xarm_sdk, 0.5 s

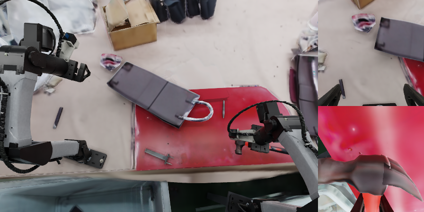R 247 -308 95, -4 -2 -100, 100 6 -4, 22. L 276 424 295, 45 -2 -89, -3 -100 1, 93. Camera 1 5 884, 35 13 -93, 29 -96 -2
right.set_servo_cartesian([247.2, -307.9, 94.7, -177.6, 1.0, 93.7])
right.set_gripper_position(204)
left.set_servo_cartesian([276.4, 424.2, 295.4, 179.4, -26.8, -1.5])
left.set_gripper_position(850)

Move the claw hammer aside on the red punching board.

right.set_servo_cartesian([224.6, -301.8, 65.1, -179.5, 0.3, 100.6])
right.set_gripper_position(0)
